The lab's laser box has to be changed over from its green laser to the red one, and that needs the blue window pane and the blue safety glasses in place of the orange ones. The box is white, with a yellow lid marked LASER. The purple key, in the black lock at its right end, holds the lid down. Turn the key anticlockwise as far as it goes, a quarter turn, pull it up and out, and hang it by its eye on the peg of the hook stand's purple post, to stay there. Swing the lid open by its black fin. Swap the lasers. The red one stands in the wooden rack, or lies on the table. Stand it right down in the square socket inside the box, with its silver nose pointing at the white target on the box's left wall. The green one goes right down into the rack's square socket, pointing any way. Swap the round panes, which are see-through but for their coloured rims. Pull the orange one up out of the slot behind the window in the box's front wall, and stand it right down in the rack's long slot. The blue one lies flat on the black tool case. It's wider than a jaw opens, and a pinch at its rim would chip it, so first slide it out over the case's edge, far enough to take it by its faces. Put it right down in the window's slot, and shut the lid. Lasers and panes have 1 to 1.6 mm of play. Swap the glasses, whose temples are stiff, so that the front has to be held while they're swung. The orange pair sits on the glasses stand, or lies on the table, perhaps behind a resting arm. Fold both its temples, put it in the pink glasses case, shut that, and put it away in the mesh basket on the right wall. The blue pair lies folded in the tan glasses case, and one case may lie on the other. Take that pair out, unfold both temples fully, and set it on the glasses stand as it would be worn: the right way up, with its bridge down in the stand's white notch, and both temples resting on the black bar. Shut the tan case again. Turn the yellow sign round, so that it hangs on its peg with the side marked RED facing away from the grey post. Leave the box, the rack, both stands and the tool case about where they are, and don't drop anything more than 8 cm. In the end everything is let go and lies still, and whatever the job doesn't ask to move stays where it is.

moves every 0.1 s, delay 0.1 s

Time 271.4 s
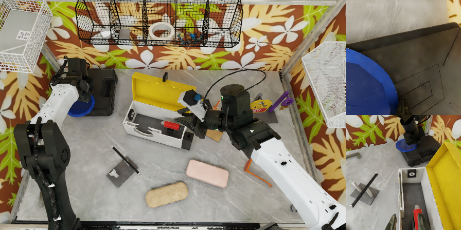C563 R511646326419545536542503591026 L407697380473583549522456587000

L503480493498502499500
L502482496
L502485498
L502485499
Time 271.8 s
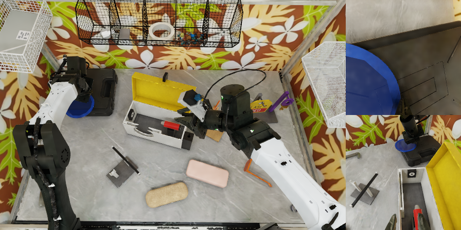C563 R511646326419545536542503591026 L407696378473585545522460589000

L502485499
L502485499
L502485499
L502485499
L502485499
L502486500
L502487502
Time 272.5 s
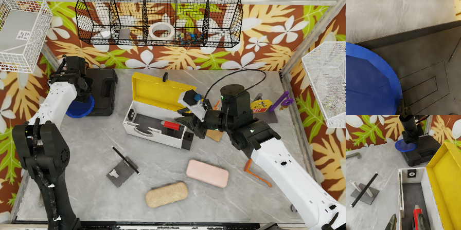C563 R511646326419545536542503591026 L407695377474585545522460589000

L502489502
L502490503
L502490503
L502490503
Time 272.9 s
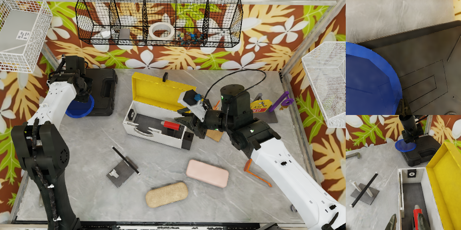C563 R511646326419545536542503591026 L407695377474586545523460589000

L502490504
L502490504
L502490504
L502490504
L502490504
L502490503
L501491503
L501493503
L501497503
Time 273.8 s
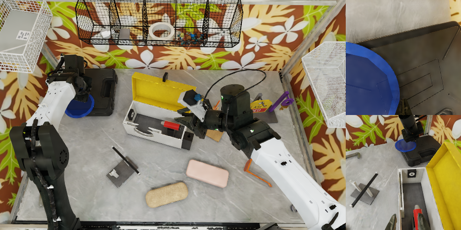C563 R511646326419545536542503591026 L408693377474585546523459588000

L501499503
L501499503
L501499503
L501499503
L501499502
L501499502
L501499502
L501499502
L501499502
L501499502
L501488503
L502476504
L503468504
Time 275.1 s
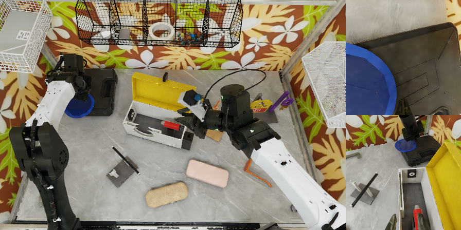C563 R511646326419545536542503591026 L408690378474584548523457588000

L505471500
L520490494495504505514
L533509490492507510506
L540522488491509512500
